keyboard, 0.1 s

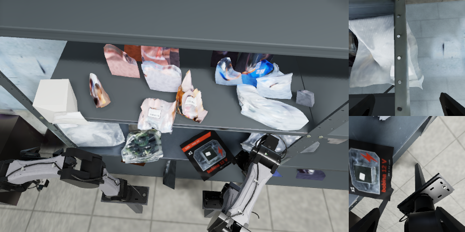R 303 900 261, 0 99 14, 65 10 -75, 80. L -482 846 317, 4 56 83, -100 -4 7, 92. Camera 1444, 2 87 50, 100 -2 0

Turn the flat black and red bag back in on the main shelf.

R> a7 f14 k2 q6
